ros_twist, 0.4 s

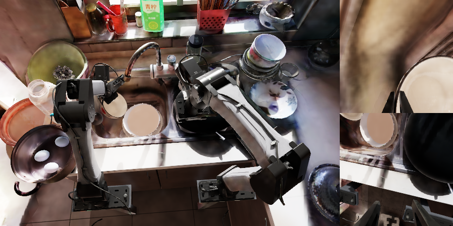R 219 -86 199, 14 21 -97, 16 -97 -18, 48. L 496 258 -53, 47 13 -87, -65 -61 -44, 8. Camera -109 -16 859, 46 -3 -89, -6 -100 0

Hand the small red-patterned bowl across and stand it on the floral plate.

right_twist: {linear: {x: 0.000, y: 0.000, z: 0.000}, angular: {x: 0.00, y: 0.00, z: 0.00}}
right_gripper: {position: 0.047}
left_twist: {linear: {x: -0.120, y: -0.081, z: 0.061}, angular: {x: -0.66, y: 0.36, z: 0.68}}
left_gripper: {position: 0.000}
